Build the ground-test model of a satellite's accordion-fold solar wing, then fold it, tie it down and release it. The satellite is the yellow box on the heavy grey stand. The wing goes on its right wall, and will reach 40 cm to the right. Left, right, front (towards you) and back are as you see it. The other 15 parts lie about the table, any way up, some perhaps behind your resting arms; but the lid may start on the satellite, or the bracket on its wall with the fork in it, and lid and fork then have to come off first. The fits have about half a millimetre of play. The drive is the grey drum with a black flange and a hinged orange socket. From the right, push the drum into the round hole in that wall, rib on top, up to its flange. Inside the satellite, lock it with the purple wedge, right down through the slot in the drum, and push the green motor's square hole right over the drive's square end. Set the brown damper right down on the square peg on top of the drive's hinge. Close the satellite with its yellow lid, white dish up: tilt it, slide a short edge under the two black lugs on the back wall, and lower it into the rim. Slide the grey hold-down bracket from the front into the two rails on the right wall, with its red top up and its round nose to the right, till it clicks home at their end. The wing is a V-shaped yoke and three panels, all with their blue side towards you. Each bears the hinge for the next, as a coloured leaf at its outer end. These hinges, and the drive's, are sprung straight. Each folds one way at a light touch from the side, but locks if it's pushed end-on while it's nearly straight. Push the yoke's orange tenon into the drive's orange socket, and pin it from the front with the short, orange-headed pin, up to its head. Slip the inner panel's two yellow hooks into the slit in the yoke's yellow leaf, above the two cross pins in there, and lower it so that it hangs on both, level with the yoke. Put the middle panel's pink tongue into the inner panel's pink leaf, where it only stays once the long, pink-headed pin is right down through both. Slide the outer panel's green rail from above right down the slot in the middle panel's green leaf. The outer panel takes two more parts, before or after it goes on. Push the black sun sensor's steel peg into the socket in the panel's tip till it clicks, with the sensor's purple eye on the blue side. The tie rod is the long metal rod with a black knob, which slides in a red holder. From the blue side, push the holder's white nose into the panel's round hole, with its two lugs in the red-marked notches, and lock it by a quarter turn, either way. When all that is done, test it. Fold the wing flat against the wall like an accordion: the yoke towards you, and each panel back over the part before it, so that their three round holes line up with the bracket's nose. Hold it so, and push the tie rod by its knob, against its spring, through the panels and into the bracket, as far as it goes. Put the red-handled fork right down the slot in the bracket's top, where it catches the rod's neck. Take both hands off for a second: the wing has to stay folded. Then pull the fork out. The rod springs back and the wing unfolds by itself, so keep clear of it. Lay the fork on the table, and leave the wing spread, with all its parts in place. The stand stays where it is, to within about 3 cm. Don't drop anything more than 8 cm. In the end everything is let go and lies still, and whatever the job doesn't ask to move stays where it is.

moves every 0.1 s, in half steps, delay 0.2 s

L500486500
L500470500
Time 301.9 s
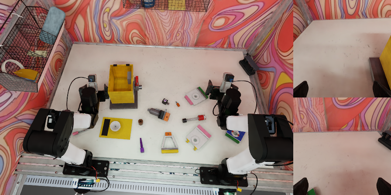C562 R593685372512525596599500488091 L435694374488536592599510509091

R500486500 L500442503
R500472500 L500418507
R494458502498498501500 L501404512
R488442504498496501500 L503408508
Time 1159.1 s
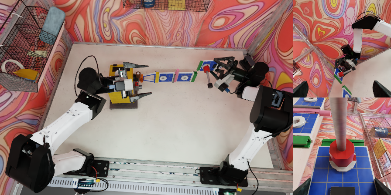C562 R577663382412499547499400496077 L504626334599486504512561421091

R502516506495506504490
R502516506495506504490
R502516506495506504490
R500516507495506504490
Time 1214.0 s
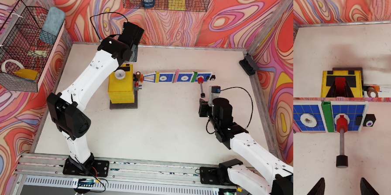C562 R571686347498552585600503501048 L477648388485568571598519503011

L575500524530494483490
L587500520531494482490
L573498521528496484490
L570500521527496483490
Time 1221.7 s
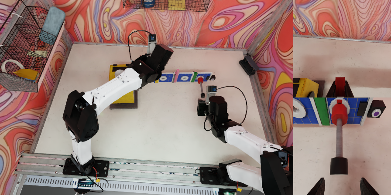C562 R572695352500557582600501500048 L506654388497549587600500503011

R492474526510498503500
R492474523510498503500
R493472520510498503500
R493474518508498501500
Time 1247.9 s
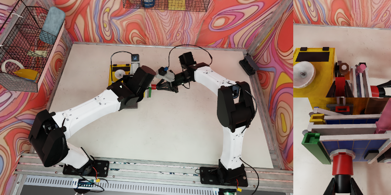C562 R514690367416554497498503600020 L489661368496551586600501504011

R474486489507490510500 L504504502
R473486490507490510500 L504504502
R474486489507490510500 L504502502
R474486492507490510500 L504502502
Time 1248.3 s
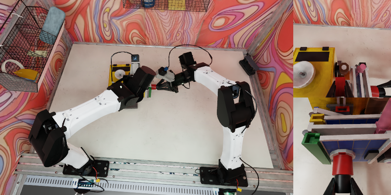C562 R514690367416554497498503600020 L489661368496551586600501504011

R476486491507490510500 L504502502
R473486490507492510500 L504502502
R473486490507492510500 L504502502
R476486491509490508500 L504502502
R476486491507490510500 L501502502
R473486490507490510500 L501504502
R473486490507492510500 L501504502
R476486491507492510500
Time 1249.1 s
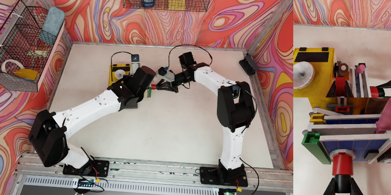C562 R514690367416554497498503600020 L490661368497550586600500504011

R476486491509490508500
R476486491507490510500
R473486490507490510500
R474486489507492510500 L500506503
R473486490507492510500 L500508503
R474486489507490510500 L501510502497500502490
R474486489507490510500 L501512502
R476486491507490510500 L501514502
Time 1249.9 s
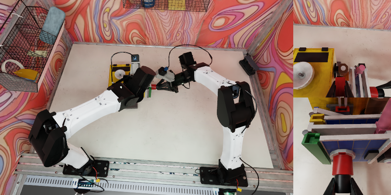C562 R514690367416554497498503600020 L490661368497550587600500504011

R473486490507490510500 L501516502
R473486490507492510500 L501518502
R476486491507492510500 L501522502
R474486489507490510500 L501522502
R473486490509490508500 L502522503
R474486492507490510500 L502516503
R474486489507490510500 L502514503
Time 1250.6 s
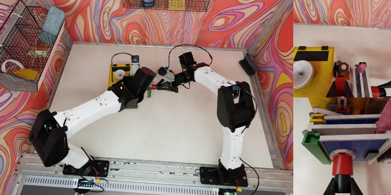C562 R514690367416554497498503600020 L489662368497550586600500504011

R474486489507492510500 L502512503
R476486491507492510500 L502512503
R474486489507490510500 L502512503
R474486489509490508500 L502512503
R473486490509490508500 L501512502
R474486492507492510500 L502512503
R476486491507492510500 L501512502
R476486491507490510500 L502510503
R473486490507490510500 L502510503
R473486490507490510500 L502510503
R474486489507492510500 L502510503
R474486489507490510500 L502510503
R474486489507490510500 L501510502
R474486489507490510500 L501508502
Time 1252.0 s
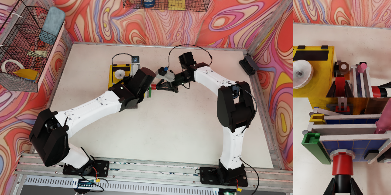C562 R514690367416554497498503600020 L489663368496550586600501504011

R473486490507490510500 L501506502
R474486489507492510500 L501504502
R476486491507492510500
R474488489507490510500
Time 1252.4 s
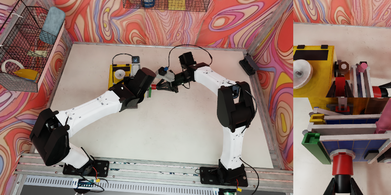C562 R514690367416554497498503600020 L490664369496551586600501504011

R474486489507490510500
R474486489507490510500
R474486489507490510500 L503506498500502500490
R474486489506492508500 L505508494502504499490
R476486491507492510500 L505510494
R476486491507490510500 L505510494
R474486489507490510500 L505508494
R473486490507490510500 L504510495498504501490
R474486489507492510500 L505512494
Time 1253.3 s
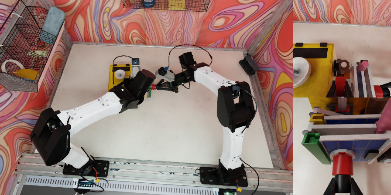C562 R514690367416554497498503600020 L489666368496551586600501504011

R474486489507492510500 L505516494
R474486489507490510500 L504524492
R474486489507490510500 L504528492
R474486489507490510500 L504524492
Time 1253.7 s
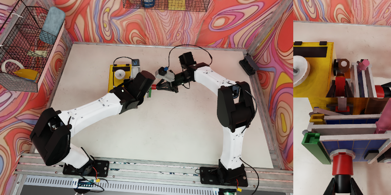C562 R514690367416554497498503600020 L489668368497550586600501504011

R474486489507490510500 L504522492498504504490
R474486489507492510500 L504522492496504505490
R473486490507492510500 L504524492496504505490
R476486491507490510500 L504522492495504504490
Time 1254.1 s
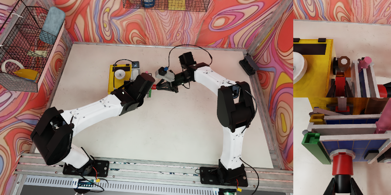C562 R514690367416554497498503600020 L489671368497550587600500504011

R476486491507490510500 L502516493497504502490
R474486489507490510500 L504518492495504504490
R474486489506492508500 L504518492495504504490
R474486489507492510500 L503518490495504504490
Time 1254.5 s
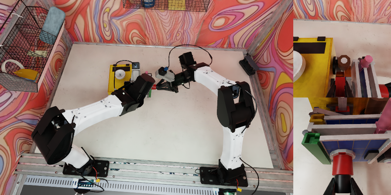C562 R514690367416554497498503600020 L489672368497550587600501503011

R476486491507490510500 L503518490495504504490
R474486489507490510500 L504518492495504504490
R474486489507490510500 L503518490495504504490
R474486489507492510500 L503518490495504504490
R474486489506492508500 L504518492495504504490
R474486489507490510500 L503518490495504504490
R474486489507490510500 L503518490495504504490
R474486489507490510500 L501518492495504504490
R474486489507490510500 L503518490495504504490
R474486489507492510500 L503518490495504504490
R474486489506492508500 L503518490495504504490
R481490491505492506500 L503518490495504504490
R486492495505494506500 L503518490495504504490
R491494494504496505500 L501518492495504504490
R496496498502498503500 L503518490495504504490
R502498499501498502500 L503518490495504504490
R504500499 L503518490495504504490
L501516492495504504490
L503518490495504504490
L503518490495504504490
L503518490495504504490
L501518492495504504490
L501518492495504504490
L501516492495504504490
L501516492495502504490
L501516492495502504490
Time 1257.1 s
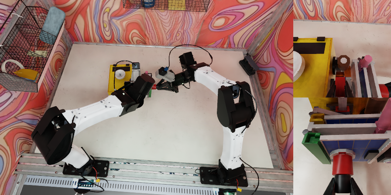C562 R514690368416554497498502600020 L490672368497550587600501503011

L501516492495502504490
L501516492495502504490
L501516492495502504490
L501516492495502504490
L500516493495502504490
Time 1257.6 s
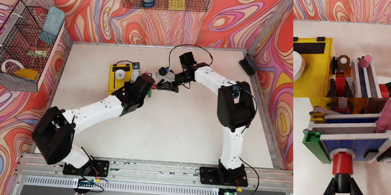C562 R514690368416554497497502600019 L490672368497549587600501503011

L498516494495502504490
L498516494495502504490
L498514494494502505490
L500516493492502503490
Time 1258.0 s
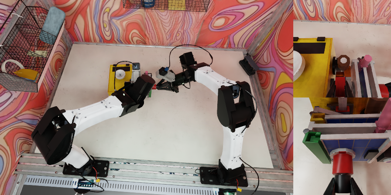C562 R514690368416554497497502600019 L490672368497549587600501503011

L498516494492502503490
L499514496492502503490
L500514493492502503490
L500514493492502503490
L498514494492502503490
R501498502499502498527 L498510497494502502524
R501498502499502498527 L497504500496500501524
R506502508499504496517 L495498504498498501519
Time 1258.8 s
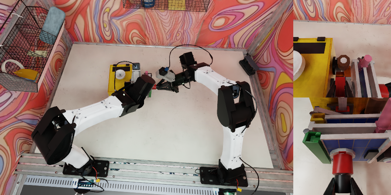C562 R514689367415553496497502600024 L490672368497549587600501503013

R516510518503508490500 L496480508
R519512523504510489500 L494476509505496496500
R521514522505512486500 L494476509505496496500
R521516522505512486500 L494476509505496496500
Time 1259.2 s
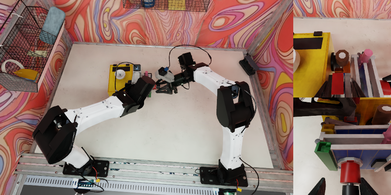C562 R512688365413549492493505600046 L490675367498552586600502501034

R522516523505512486500 L494476509505496496500
R522516523505512486500 L494476509505496496500
R522516523505512486500 L494476509505496496500
R522516523505512486500 L495476506503496498500
R521516525505512486500 L496478505
R522516523505512486500 L500482503
R518516521505510486500 L501484502
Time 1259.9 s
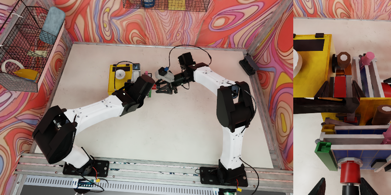C562 R512688365413549492493505600046 L489674368497552586600502503034

R517516520505510486500 L503484500
R517516520505510486500 L504484502505498496500
R518516521505510486500 L504482502505500496500
R518516521505510486500 L504482502505500496500
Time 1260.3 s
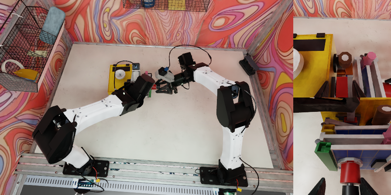C562 R512688365413549492493505600046 L489674368496552585600502503034

R518516521505510486500 L504482502506500498500
R518516521505510486500 L504482502506500498500
R517516520505510486500 L504482502505500496500
R516514518505510486500 L504482502505500496500
R515512517504508489500 L504482502505500496500
R513510515504508492500 L504482502505500496500
R512508513504506492500 L504482502506500498500
R512508513504506492500 L504482502505500496500
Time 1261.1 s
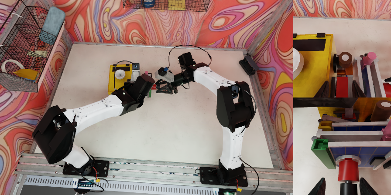C562 R512688365414551493494504600046 L489674368496552585600502503034

R512508513502506493500 L504482502505500496500
R512508513502506493500 L504484502505500496500
R512508513501506492500 L504484502505500496500
R512508513502506493500 L504484502505500496500
R512508513502506493500 L503484500505500496500
R514508512501506492500 L504484502505500496500
R512508513502506493500 L504484502505500496500
R512510513502506493500 L504484502505500496500
R512508513502506493500 L503484500
R538494514503508490500 L505480494505500496500
R562478514503508490500 L508478487505500496500
R583460511501514487500 L508478484
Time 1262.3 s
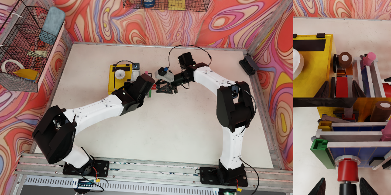C562 R512688366414551493495504600046 L489674368496552585600502503034

R588440505501518484500 L506482481
R581428492501520482500 L505486479
R576418481501526477500 L502488479
R577420476498532474500 L501488477
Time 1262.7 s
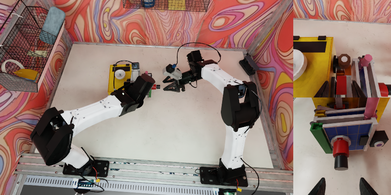C562 R523686368415553497502507600046 L489671367497550586600500503034

R568442477495530476500 L502490479
R572460469488536474500 L502490479
R577470466484540472500 L502490479
R568480467485538476500 L501492482
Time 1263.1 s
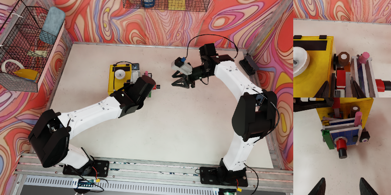C562 R532672366419559508513505599046 L489670365497550586600500503034

R574470465488540477500 L501492484
R579466462489544476500 L500494490
R569476466489538478500 L501496492
R573474461491542477500 L502496493
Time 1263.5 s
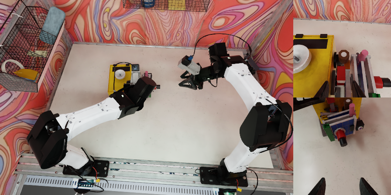C562 R540667361426565516529509595046 L489669363497550586600500504034

R577478456489546478500 L502496493
R568488460490540480500 L502496493
R571482455491544482500 L502496493
R574482453490546480500 L502496493
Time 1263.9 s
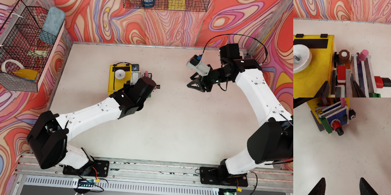C562 R549661355435571526546510588046 L489669363497550586600500504034

R566490459491540482500 L502496493
R568488455493544483500 L501496494
R572490447493548483500
R563498454493542483500
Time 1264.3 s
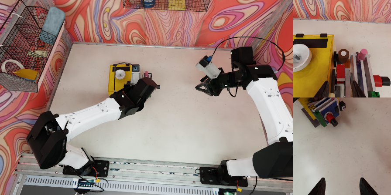C562 R557657349443575535561509579046 L490669363497550586600501503034

R568492450495546484500
R571494445495550484500
R564502455494542485500
R563500451495544486500
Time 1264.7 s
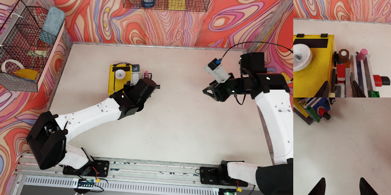C562 R564654342453578542574508567046 L490669362497550586600501504034

R561502455495544486500
R556508458495540486500
R552504459498538487500
R548506464499534488500
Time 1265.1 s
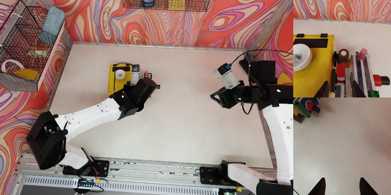C562 R570652335464580548585507553046 L490668362497550586600501504034

R548508467497532490500
R544506472499530488500
R538506477500526490500
R536508478500524490500
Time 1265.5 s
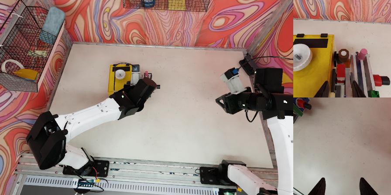C562 R574652330471581552590505542046 L490668362497550586600501504034

R533508483500520490500
R534506485500520490500
R534506485500520490500
R535508484500520490500
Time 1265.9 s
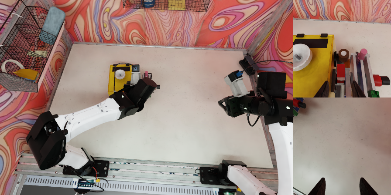C562 R576652327475581553593505536046 L490668362497550586600501504034

R531506487500518490500
R527506490500514490500
R524506495500512490500
R522506496500512490500
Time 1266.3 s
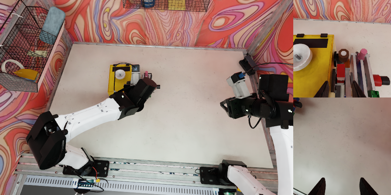C562 R578652325478581554594504532046 L490668362497550586600501503034

R522504496501512492500
R522504496501510492500
R520504497503510490500
R520504497503510490500
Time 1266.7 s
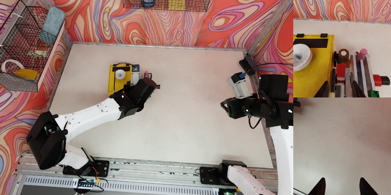C562 R578652325479582553595504531046 L490668362497550586600501503034

R520504497503510490500
R520504497503510490500
R520504497503508490500
R520504497503510490500
R520502497503508490500
R518502497503508490500
R518504497503508490500
R518502497503508490500
R520502497503510490500
R520502497503510490500 L497506510503500500500
R520502497501510492500 L496510518
R520502497502508493500 L494510519
R520502497504508492500 L495518521
R518502497504508492500 L494524522
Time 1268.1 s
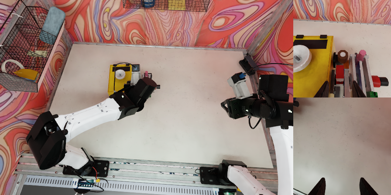C562 R579652325480582553595504530046 L490668363497549587600500503034

R516502498504508492500 L497528520
R516502498504508492500 L499534518498502504500
R516502498501508492500 L501538519496504505500
R517502500501508492500 L501540519495504504500
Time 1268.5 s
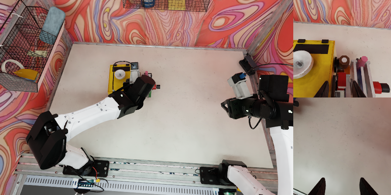C562 R579652325480582553595504530046 L489667365497547588600498505034

R519502499504508492500 L501538519495504504500
R519502499504508492500 L502534516495504504500
R519502499503508490500 L501532512495504504500
R516502498503506490500 L502530509495502504500
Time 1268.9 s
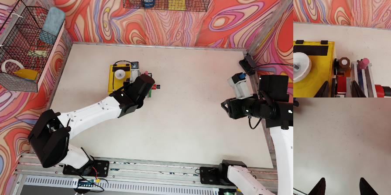C562 R579652325480582553595504530046 L489668367497547588600499504034

R517502500504508492500 L500530507495502504500
R519502499504508492500 L500530507495502504500
R519502499504508492500 L500530507495502504500
R517502500503506490500 L500530507495502504500
R516502498504506492500 L500530507495502504500
R516502498504508492500 L499530506495502504500
R516502498504508492500 L499530506495502504500
R517502500503506490500 L501526504495502504500
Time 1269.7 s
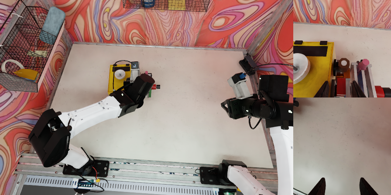C562 R579652325480582553595504530046 L489668368497546589600498504034

R517502500503508490500 L501520504
R517502500503508490500 L501518504
R519502499504508492500 L501518504
R519502499502508493500 L501518504
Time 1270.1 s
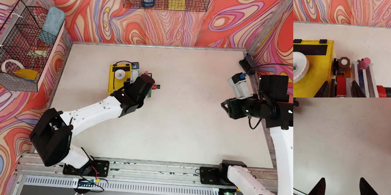C562 R579652325480582553595504530046 L489670368497547588600499504034

R517502500502508493500 L501518504
R517502500504506492500 L500516503
R517502500504506492500 L498512501
R517502500502506493500 L500504500
R517502500502506493500
